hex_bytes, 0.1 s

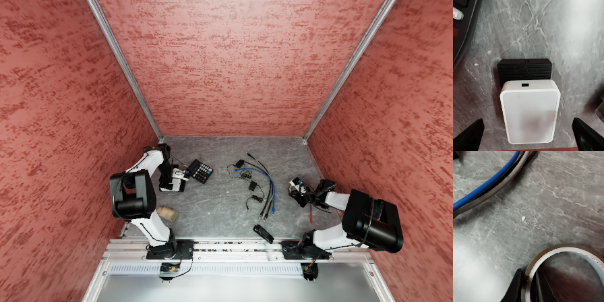R 391 786 324, -44 74 51, 77 1 64, 13. L -301 720 370, 0 100 -3, -2 -3 -100, 92. Camera 800, 1 77 64, 100 -1 0

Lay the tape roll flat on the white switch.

800800800800800800FFF8997DE7908CE81E7FE014
